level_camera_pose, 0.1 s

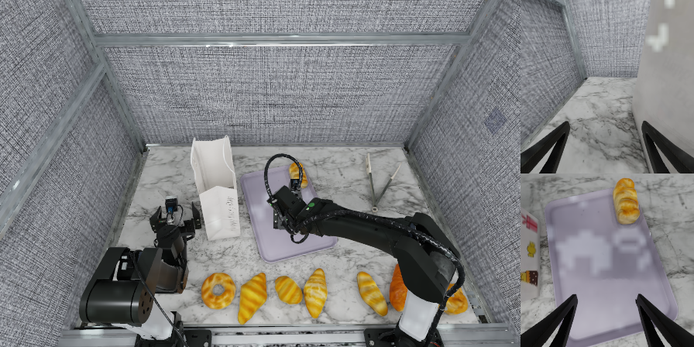R 100 779 455, -1 81 58, 100 1 1, 79. L -262 746 464, -21 14 97, 98 8 20, 93. Camera 880, 0 78 63, 100 0 0
R525695364499581558600501501079 L434687366479514597598508520093

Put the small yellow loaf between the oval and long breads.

R528697384499584554599495511079 L434687366479513597598508520093
